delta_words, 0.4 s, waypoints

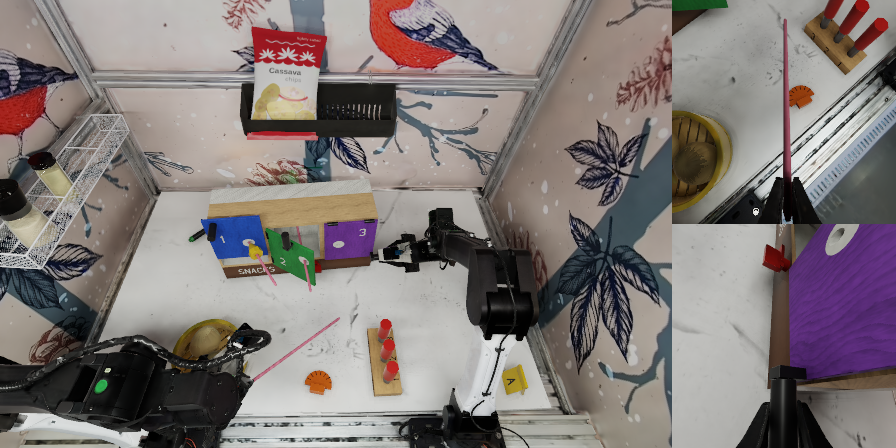R 144 805 543, -79 56 24, -10 -50 86, 18. L -151 659 172, 41 83 37, 76 -9 -64, 5. Camera 883, 1 77 63, 100 -2 0

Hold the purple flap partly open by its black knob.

R right 3 up 6 near 23 tipaway 0 close 18 L right 63 up 8 near 2 tipaway 3 ccw 24 tipright 11 close 5
